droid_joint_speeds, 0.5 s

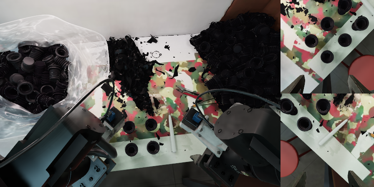R joints 50 68 56 -58 2 4, 167 -118 144, 24 23 -94, 72 -69 1, 64. L joints -46 69 57 -59 0 0, 180 125 151, 24 -24 -94, -72 -69 0, 64. Camera 148 48 541, 39 -7 -92, -9 -100 4

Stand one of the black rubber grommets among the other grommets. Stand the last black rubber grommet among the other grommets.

[0.00, 0.00, 0.01, 0.00, 0.00, 0.00, 0.31, 0.00, 0.00, 0.00, 0.00, 0.00, 0.00, 0.31]
